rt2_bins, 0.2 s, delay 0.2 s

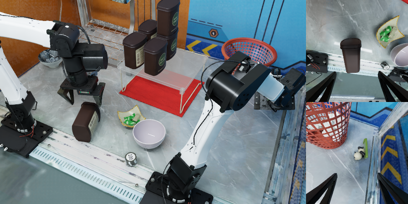R 469 -484 72, 72 5 -70, 24 -95 18, 90. L 94 81 150, 3 -6 -100, 25 -97 6, 95. Camera -437 -434 807, 66 32 -68, 44 -90 0

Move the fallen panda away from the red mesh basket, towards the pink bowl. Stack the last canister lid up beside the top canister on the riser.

0 131 127 124 129 128 128 12 128 128 127 129 127 128 1
